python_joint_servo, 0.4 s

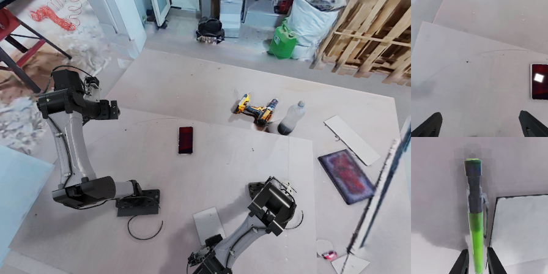R joints 131 117 80 -57 7 24, -213 -37 18, 15 -1 -99, 95 28 14, 23. L joints 13 77 100 -84 6 11, 278 361 327, 49 2 -87, 1 -100 -2, 92. Camera -158 -10 910, 46 -1 -89, -7 -100 -2
right.servo_j([2.279, 2.050, 1.389, -1.002, 0.119, 0.423])
right.gripper.move(0.023)
left.servo_j([0.225, 1.339, 1.742, -1.458, 0.101, 0.195])
left.gripper.move(0.092)

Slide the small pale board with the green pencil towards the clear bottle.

right.servo_j([2.281, 2.044, 1.381, -0.961, 0.120, 0.424])
right.gripper.move(0.013)
